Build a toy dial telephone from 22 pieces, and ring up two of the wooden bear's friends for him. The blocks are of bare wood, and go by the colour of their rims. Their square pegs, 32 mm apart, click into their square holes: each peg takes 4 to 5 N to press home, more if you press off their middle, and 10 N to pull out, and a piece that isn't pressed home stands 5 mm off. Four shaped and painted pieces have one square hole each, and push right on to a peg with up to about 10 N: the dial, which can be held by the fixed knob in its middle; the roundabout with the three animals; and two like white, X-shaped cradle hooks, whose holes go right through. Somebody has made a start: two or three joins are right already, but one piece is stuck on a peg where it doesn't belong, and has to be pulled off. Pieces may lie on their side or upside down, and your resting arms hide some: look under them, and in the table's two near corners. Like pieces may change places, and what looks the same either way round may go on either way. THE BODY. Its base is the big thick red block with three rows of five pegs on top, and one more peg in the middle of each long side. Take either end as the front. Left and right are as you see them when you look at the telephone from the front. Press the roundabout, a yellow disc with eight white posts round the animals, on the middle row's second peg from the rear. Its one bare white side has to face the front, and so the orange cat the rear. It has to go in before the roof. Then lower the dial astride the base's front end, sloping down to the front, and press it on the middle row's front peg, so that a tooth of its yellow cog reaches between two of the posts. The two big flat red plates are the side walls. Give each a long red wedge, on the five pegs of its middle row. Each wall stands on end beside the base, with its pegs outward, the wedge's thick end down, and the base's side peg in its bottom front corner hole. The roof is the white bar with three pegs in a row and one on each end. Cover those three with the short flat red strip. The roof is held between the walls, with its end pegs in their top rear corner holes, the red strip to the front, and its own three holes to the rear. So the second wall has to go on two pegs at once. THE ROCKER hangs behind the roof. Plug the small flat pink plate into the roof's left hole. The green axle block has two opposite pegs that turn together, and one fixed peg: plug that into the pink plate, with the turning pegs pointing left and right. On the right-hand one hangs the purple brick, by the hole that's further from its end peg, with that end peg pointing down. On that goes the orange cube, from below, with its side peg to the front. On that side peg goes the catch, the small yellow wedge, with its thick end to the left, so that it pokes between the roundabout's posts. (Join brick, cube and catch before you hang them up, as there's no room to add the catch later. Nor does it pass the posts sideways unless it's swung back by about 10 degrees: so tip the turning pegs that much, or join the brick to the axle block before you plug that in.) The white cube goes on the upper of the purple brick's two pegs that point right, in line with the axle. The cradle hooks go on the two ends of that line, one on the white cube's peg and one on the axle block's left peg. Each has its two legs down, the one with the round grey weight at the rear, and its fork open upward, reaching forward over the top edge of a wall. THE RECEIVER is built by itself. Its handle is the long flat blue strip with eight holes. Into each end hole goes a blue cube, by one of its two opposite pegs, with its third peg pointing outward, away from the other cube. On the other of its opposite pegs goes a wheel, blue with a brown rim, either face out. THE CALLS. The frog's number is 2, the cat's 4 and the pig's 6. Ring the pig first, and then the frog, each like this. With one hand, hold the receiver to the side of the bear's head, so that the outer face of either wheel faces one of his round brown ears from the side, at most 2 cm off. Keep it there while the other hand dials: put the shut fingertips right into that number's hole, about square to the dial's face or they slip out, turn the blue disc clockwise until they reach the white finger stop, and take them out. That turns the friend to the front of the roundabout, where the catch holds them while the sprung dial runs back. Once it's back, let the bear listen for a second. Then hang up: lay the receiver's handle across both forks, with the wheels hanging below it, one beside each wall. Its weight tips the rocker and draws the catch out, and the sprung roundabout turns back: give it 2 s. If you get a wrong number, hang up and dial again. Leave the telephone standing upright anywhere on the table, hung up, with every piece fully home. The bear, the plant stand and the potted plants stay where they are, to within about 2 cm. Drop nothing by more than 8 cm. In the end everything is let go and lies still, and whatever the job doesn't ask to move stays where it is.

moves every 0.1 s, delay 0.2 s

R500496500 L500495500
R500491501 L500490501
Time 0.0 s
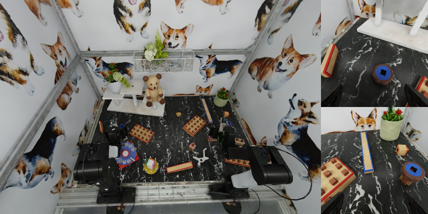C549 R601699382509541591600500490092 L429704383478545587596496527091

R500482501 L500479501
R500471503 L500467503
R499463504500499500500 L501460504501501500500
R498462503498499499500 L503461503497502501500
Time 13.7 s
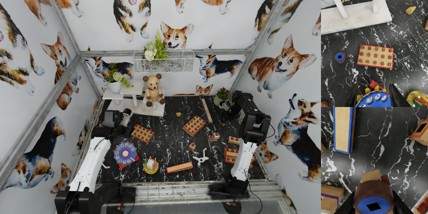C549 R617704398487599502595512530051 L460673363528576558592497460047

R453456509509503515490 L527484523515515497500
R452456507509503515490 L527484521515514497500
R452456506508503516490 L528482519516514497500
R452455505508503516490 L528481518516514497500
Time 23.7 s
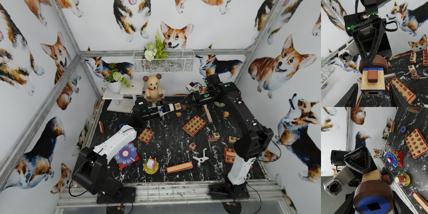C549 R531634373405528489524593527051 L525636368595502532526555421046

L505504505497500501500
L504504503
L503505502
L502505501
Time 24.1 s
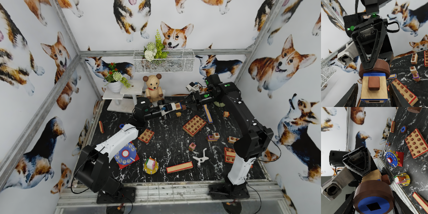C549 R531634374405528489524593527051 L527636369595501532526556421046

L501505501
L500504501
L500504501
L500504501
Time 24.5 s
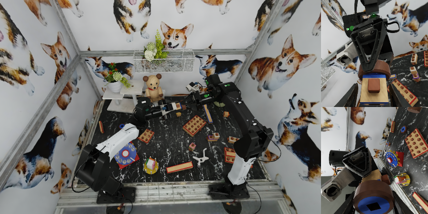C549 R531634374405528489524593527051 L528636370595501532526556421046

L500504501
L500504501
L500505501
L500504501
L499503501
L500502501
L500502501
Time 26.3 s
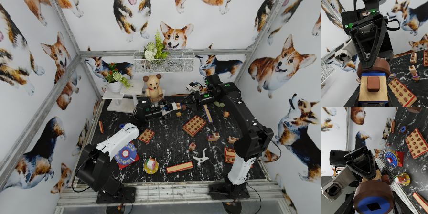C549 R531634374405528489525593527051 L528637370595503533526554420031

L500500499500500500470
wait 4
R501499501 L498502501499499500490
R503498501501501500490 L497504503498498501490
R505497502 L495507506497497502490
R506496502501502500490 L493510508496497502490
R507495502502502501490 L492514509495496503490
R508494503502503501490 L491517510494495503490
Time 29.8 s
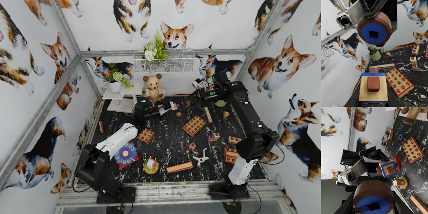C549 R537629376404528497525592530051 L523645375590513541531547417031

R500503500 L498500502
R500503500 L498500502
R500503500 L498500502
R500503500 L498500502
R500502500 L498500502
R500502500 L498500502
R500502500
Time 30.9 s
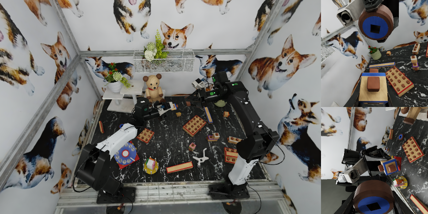C549 R537629376404528497525592530051 L522645376590513542532547418031

R500502500 L505511499497499500490
R500502500 L509522498493498500490
R500502500 L514535497489497500490
R500502500 L517541497487496500490
L518541497487496500490
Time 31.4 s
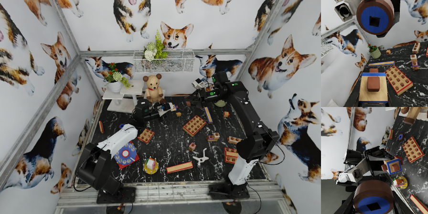C549 R537629376404528497525592530051 L522648376589514543533545417031

L513526499492497499490
L510524503492496498490
L510525506492495498490
L512533507490495499490
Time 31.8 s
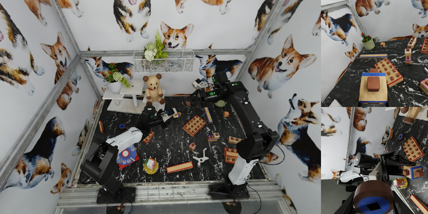C549 R537630376404528497525592530051 L527664376587523544536532412031

L511527504492497499490
L508526509492497499490
L506524515493496498490
L506528521492496498490
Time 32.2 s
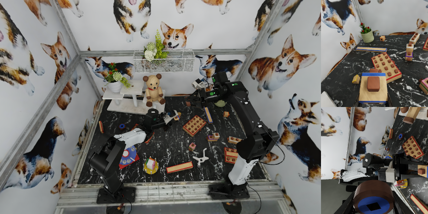C549 R537630376404528497525592530051 L529675378585528545540523411031

L507519516494497499490
L504511522496497498490
L501504529498497497490
L499510537498497497490
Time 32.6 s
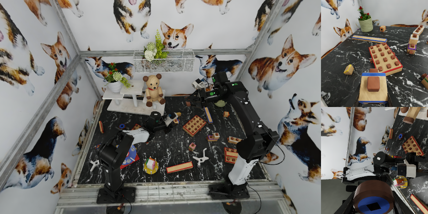C549 R537630376404528497525592530051 L530688381582535545543513411031

L499509527498498497490
L500513523497500497490
L501512523497501497490
L500513529497500497490
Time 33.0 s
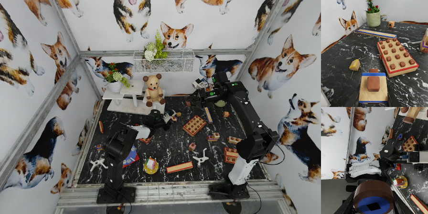C549 R537630376404528497525592530051 L527695391580537548549508413031

L496518529497500497490
L496520525496500497490
L499515519497501497490
L501512514499502497490
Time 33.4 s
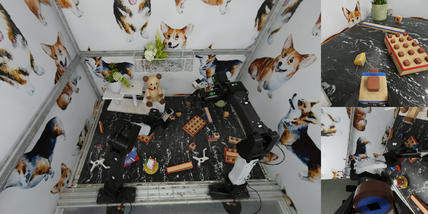C549 R537630376404528497525592530051 L525704399578539548552502414031

L503508511501502497490
L504506509501503497490
L505503508501503497490
L505501506502503497490
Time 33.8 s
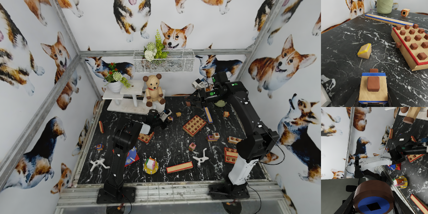C549 R537630376404528497525592530051 L523711403578541548553498415031

L506499505503503497490
L506499503503503497490
L506500503503503498490
L506499502503503498490
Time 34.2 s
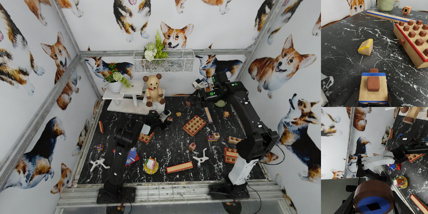C549 R537630376404528497525592530051 L523715404578541548553497415031

L506500502502503498490
L506501502502503498490
L505500502502503498490
L505500501
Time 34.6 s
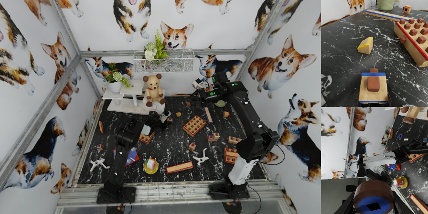C549 R537630376404528497525592530051 L523716404578540548553498415031

L504500501
L504500501
L504500500
L504500500
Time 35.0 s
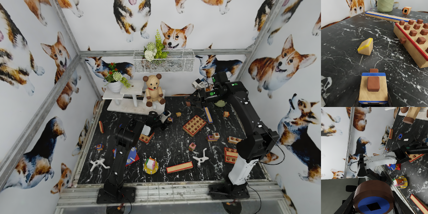C549 R537630376404528497526592530051 L523716405579538548553498415031

L504500500
L504500500
L504500500
L504500500
L504500500
L503500500
L502500500
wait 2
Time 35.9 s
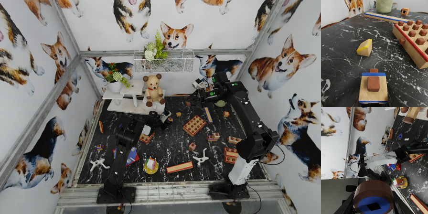C549 R537630376404528497526592530051 L524716405580538547551498414031

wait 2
L500500500500500501518
L500500499500500501518
L500500499500499501516
hold
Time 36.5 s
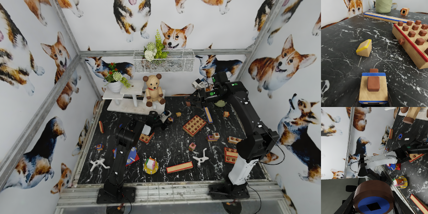C549 R537630376404528497526592530051 L524716405580538546551498414039

hold
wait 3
L494497497
L488494493
L480487487
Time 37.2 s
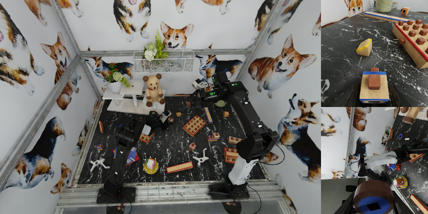C549 R537630376404528497526592530051 L524717405580538547551498414047

L473474486
L482450489503501499500
L495436489503503499500
L513447479499505502500
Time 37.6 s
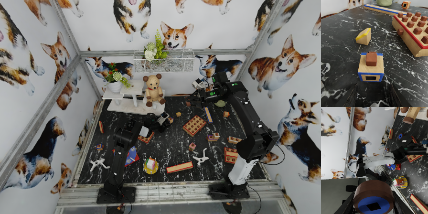C549 R537630376404528497526592530051 L519719401578542546553495415047

L523468468494506506500
L530489460489506509500
L522499469490504508500
L516498472491503509500
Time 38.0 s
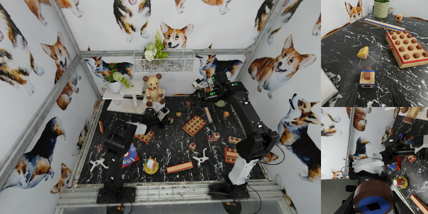C549 R537630376404528497526592530051 L519702398579541546552497414047

L514493472493502509500
L517488467494503510500
L516485474497503507500
L515486471497503507500
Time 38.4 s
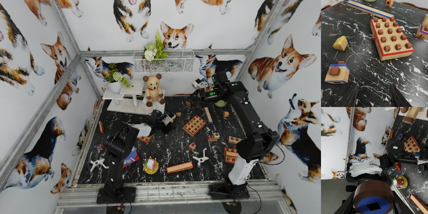C549 R537630376404528497526592530051 L527706385576556534547490412047

L510490469496503509500
L509491463494503511500
L507489471496502508500
L507489468497503509500
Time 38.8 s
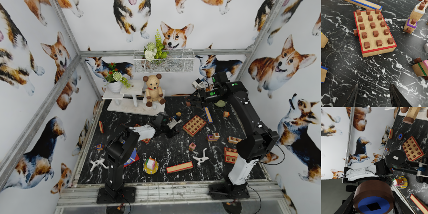C549 R537630376404528497526592530051 L532705374572564527544489411047

L504490466497503510500
L503491460496503512500
L502489470497503509500
L500488468498503509500
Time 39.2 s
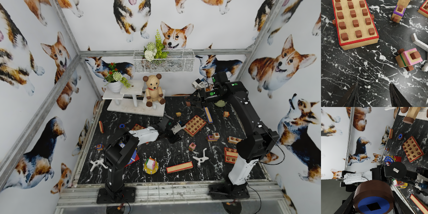C549 R537630376404528497526592530051 L535706364566572521541489409047

L496489466498503511500
L494489459497504513500
L496489468498503510500
L493490467498503510500
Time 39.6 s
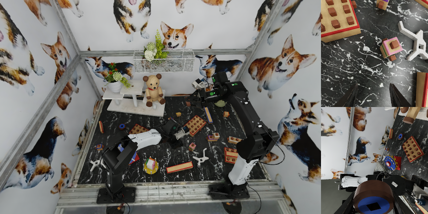C549 R537630376404528497526592530051 L536705351558580514536490407047

L488491466499503512500
L485490460499504514500
L488489468499504511500
L484490468499504511500
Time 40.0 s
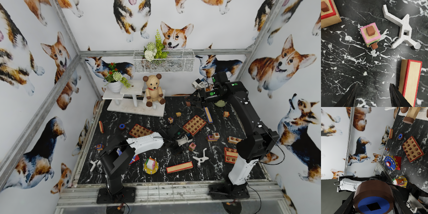C549 R537630376404528497526592530051 L535705340548587509532492406047

L480491468500504513500
L476490462501505515500
L482490470501504511500
L480496474500503510500
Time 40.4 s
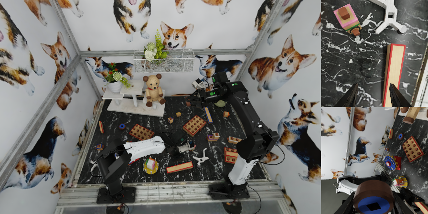C549 R537630376404528497526592530051 L531704329538592505526495404047

L479500479501502510500
L478503480501502510500
L482508484500502508500
L486512490500501506500
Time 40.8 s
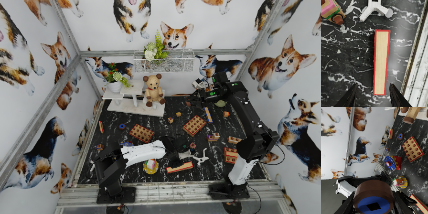C549 R537630376404528497526592530051 L528704321529595504521498402047

L490513496500499504500
L493512497
L496512499
L497510499
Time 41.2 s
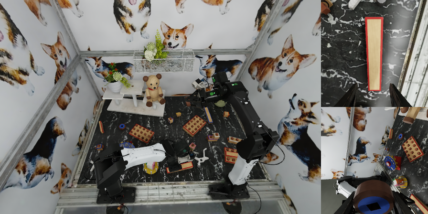C549 R537630376404528497526592530051 L525707317525597503519499402047

L497511499
L497513499
L497515498
L496513498
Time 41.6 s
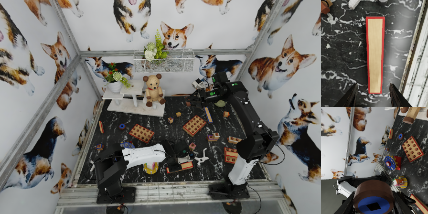C549 R537630376404528497526592530051 L526708318526597504519499402047

L496509498
L496506498
L496505498
L495505497
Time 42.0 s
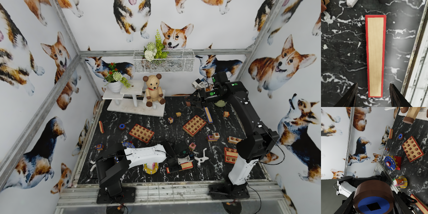C549 R537630376404528497526592530051 L526710318526597504519499402047

L495506497
L495506497
L495506497
L495506497
L495506497
L495505497
L496504498
L497502499
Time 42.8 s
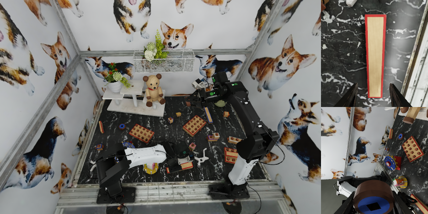C549 R537630376404528497526592530051 L526711318525597504519499402047

L497501499
L498501499
L498501499
L498501499
L498501499
L498501499
L498501499
L498501499
L498501499
L498501499
L498501499
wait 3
L501506500
L504511501500500499500
L506516501
L508516502
L510510503501500497500
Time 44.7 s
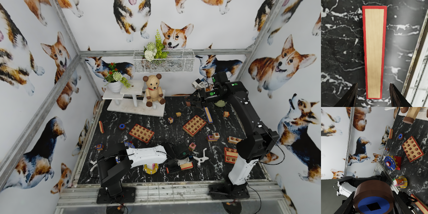C549 R537630376404528497526592530051 L525714317523597503520499402047

L511506504501500496500
L510505503501500496500
L509506503501500497500
L508507502
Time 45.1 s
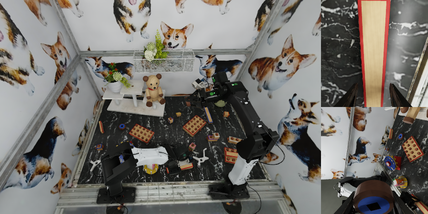C549 R537630376404528497526592530051 L526718317523597503520498402047

L508507502
L506505502
L504503502
L504501502
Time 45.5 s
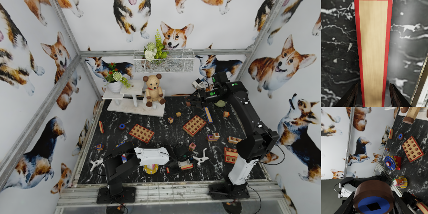C549 R537630376404528497526592530051 L527721317523597503520498402047

L504500502
L505499502
L504499502
L504499501
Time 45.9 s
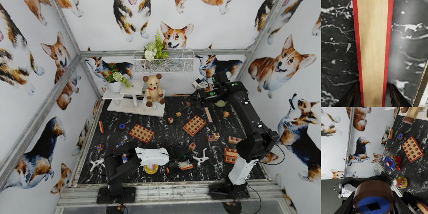C549 R537630376404528497526592530051 L527722317523597503520499402047

L504499501
L504499502500500499460
L504499502500500499460
L504499502500500499471
L503499502501500499470
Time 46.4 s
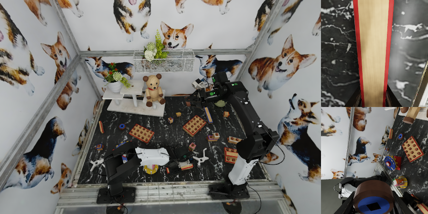C549 R537630376404528497526592530051 L527722317523597503520499402030

L503499502501500499470
L503499502
L504499502
L504499501
L504499501
L504499501
L504499501
L504499501
L503499501
L503499501
L502499501
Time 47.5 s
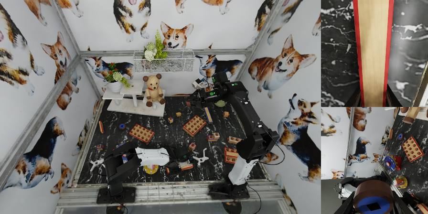C549 R537630376404528497526592530051 L527722317524597504520499402031

L502499501
L502499501
L502499501
L502499501
L502499502
L502499501
L502499501
L502499502
L502499501
L502499501
L502499501
L502499501
L502499501
L502499501
L502499501
L502499501
L502492501
L502485502
L502472502
L499462501
L494463508499493501490
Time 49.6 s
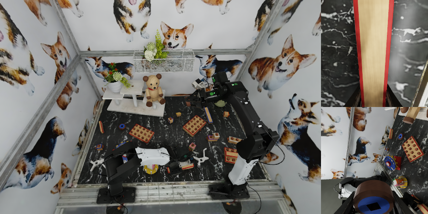C549 R537630376404528497526592530051 L528720318524597504520499402031

L489466514498486501490
L485475520497480502490
L481482525497475503490
L480485527497473503490
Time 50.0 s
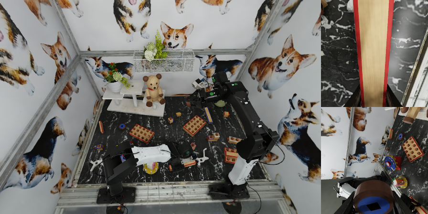C549 R537630376404528497526592530051 L530713320524597504525498403031

L481487526498472502490
L481490526498472502490
L480493526498472503490
L480494526497472503490
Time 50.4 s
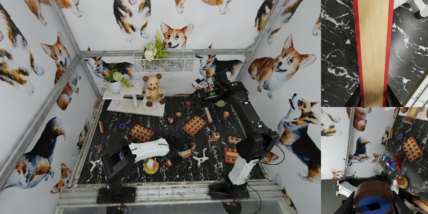C549 R537630376404528497526592530051 L526709328521598508549497413031

L479495526497472503490
L478496525497472503490
L477496524498472503490
L476496524498471503490
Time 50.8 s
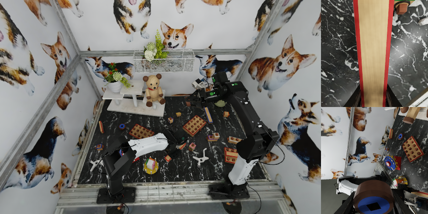C549 R537630376404528497526592530051 L523709337517598511570496429031

L476495524498471503490
L475495524499471503490
L474495524499472503490
L473496522499472503490
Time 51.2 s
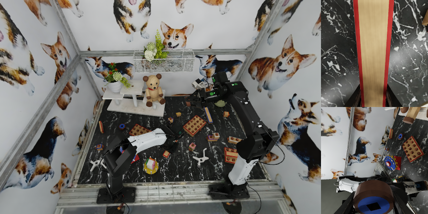C549 R537630376404528497526592530051 L518708345513598513587495450031

L472496522499471504490
L471496522499471504490
L471495521499471504490
L469495520499471503490
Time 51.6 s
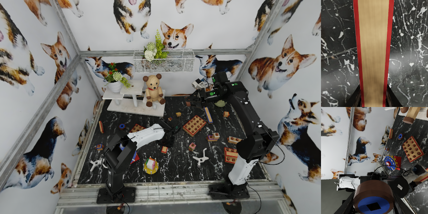C549 R537630376404528497526592530051 L512708353508599515597496475031

L468495519500471504490
L467496518500472504490
L468496517500472504490
L467496517500472504490
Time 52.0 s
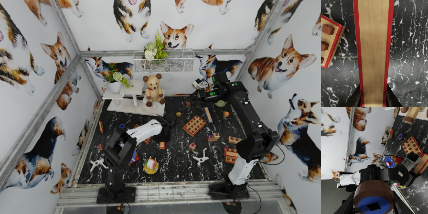C549 R537630376404528497526592530051 L506708361503599516600497503031

L466495516500471504490
L465495515500471504490
L464495514500471504490
L463495513500471504490
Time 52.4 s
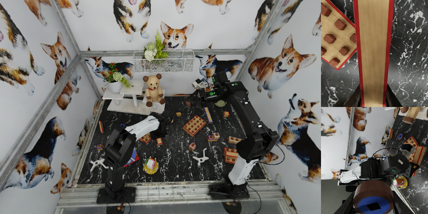C549 R537630376404528497526592530051 L499707368498599517596497529031

L463495512500472505490
L463495511500472505490
L462496510500472505490
L461496508500471505490
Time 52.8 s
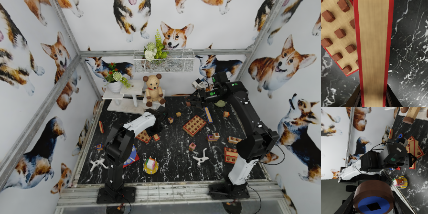C549 R537630376404528497526592530051 L491707374493598517584497554031

L462496507500472505490
L470496503500479505490
L472497501499482505490
L474497500499484505490
